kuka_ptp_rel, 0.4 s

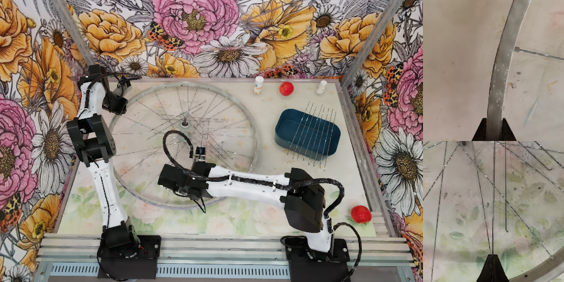R joints 73 116 96 -58 25 75, 194 88 117, 45 5 -89, -6 -99 -9, 1. L joints 15 145 132 -63 10 38, 532 423 54, 28 -11 -96, -39 -92 -1, 13. Camera -124 29 928, 51 1 -86, 2 -100 -1

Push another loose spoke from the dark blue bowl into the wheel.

R: PTP_REL {A1 -2.71, A2 1.97, A3 0.43, A4 2.35, A5 0.31, A6 -2.89}
R: GRIP(0.0)
L: GRIP(9.3)
